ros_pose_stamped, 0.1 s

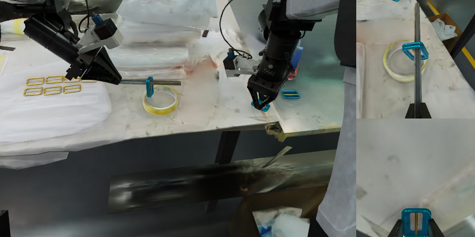R 395 -229 13, -1 -1 -100, 81 -58 0, 28. L 391 117 81, -15 -79 -60, -98 17 1, 7. Camera -74 -12 484, 66 -2 -75, 0 -100 3
right_pose: {position: {x: 0.3951, y: -0.2290, z: 0.0131}, orientation: {x: 0.890, y: 0.457, z: -0.006, w: 0.003}}
right_gripper: {position: 0.0275}
left_pose: {position: {x: 0.3905, y: 0.1174, z: 0.0805}, orientation: {x: 0.578, y: -0.683, z: 0.282, w: 0.346}}
left_gripper: {position: 0.0074}

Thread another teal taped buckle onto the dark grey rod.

right_pose: {position: {x: 0.3901, y: -0.2283, z: 0.0267}, orientation: {x: 0.890, y: 0.457, z: -0.006, w: -0.008}}
right_gripper: {position: 0.0000}
left_pose: {position: {x: 0.3904, y: 0.1174, z: 0.0803}, orientation: {x: 0.578, y: -0.683, z: 0.282, w: 0.346}}
left_gripper: {position: 0.0000}
